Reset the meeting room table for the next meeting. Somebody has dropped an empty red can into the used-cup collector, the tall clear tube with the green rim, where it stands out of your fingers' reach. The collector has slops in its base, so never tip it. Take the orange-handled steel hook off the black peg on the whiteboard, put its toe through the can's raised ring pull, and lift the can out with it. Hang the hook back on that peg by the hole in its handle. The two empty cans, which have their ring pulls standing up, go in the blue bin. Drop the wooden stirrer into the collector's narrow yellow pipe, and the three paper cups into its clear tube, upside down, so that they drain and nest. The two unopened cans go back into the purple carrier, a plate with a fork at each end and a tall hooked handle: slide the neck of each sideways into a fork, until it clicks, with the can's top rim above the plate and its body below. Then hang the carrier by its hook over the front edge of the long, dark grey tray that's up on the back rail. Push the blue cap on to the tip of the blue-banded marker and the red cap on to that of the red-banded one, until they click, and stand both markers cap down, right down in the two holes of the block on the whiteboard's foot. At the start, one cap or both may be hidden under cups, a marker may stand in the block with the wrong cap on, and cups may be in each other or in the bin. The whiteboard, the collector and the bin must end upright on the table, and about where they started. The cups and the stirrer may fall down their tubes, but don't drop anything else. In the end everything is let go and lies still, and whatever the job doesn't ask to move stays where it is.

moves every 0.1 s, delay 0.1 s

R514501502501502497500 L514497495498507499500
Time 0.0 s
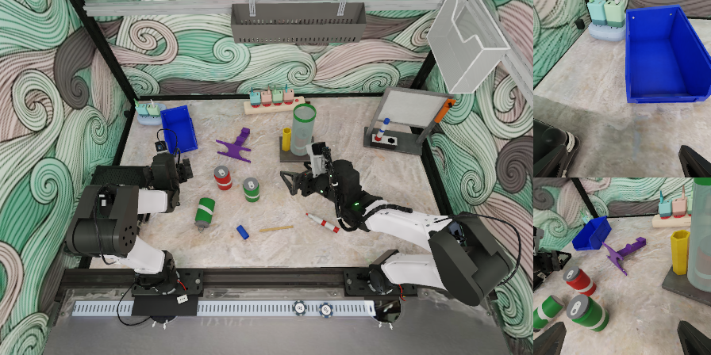C560 R515685364434533568575536555096 L408707385470551581595508530096

R528501504501504495500 L529495490496515498500
R527500503501504495500 L528493491497514498500
R529496503503504495491 L531485491500516498500
R531496504503504495491 L532482491501516498500
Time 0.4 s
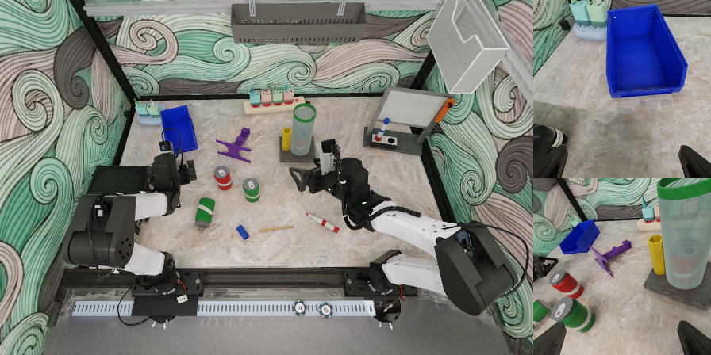C560 R524684367440534573580532551092 L415705383480552583598507519096

R536496506503505495500 L535478490502517498500
R539493508504506496495 L538474493504518498495
R537492506505506496495 L539476493504518498495
R536493506505505496500 L538477494504518498500
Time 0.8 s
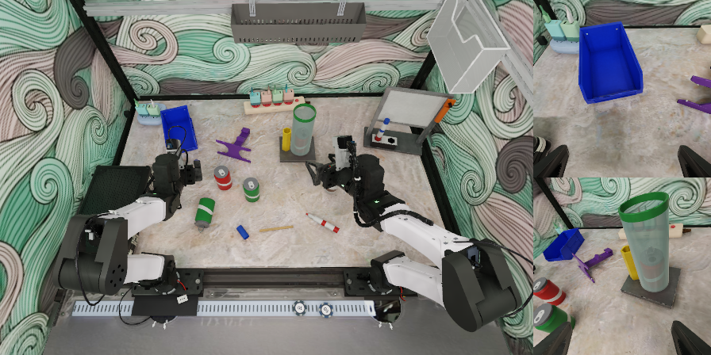C560 R537681371449532580586528543083 L425697381495549587600504503091

R536492506505506496495 L540476496504518498500
R536491508505506496495 L541474498505519497500
R536490508505506496500 L543472500506519497500
R537489508506506495494 L544472502507519497500
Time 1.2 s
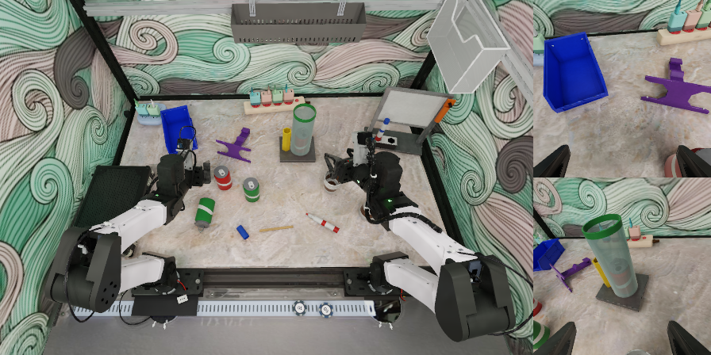C560 R551678374460530586591523535078 L437693379512547587599502485091

R537487509507506495495 L545473502508519497500
R536485510508506495500 L545474502508519497500
R522485507507502497500 L532477503507513497500
R522484509508502497495 L533477505507513497494
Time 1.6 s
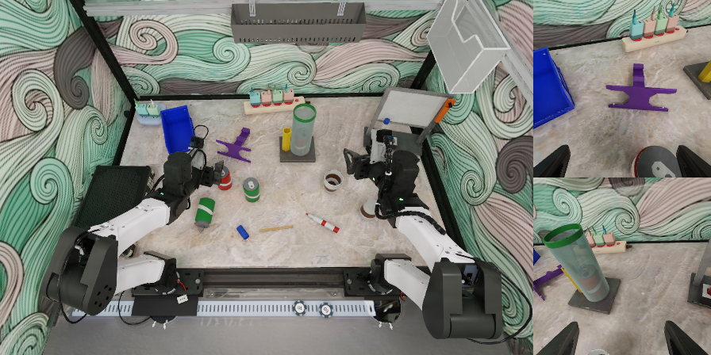C560 R565678376470529591595519525073 L450690379528545585595500469091

R527482511509504496495 L537477506508515497494
R536480514510506495500 L545476506508518496500
R525479512509504496500 L535477505508514496500
R525477513510504495494 L536475504508514496500
